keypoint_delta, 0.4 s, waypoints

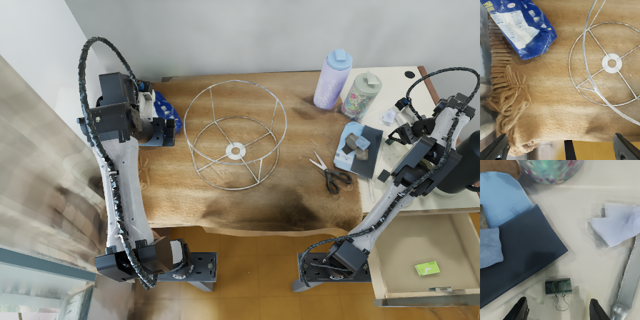R 549 856 570, -27 87 41, 85 2 52, 55. L -231 604 406, 2 87 49, 100 0 -3, 93. Camera 914, -2 88 48, 100 2 0

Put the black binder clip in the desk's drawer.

R504513501500500499499499500 L500500500
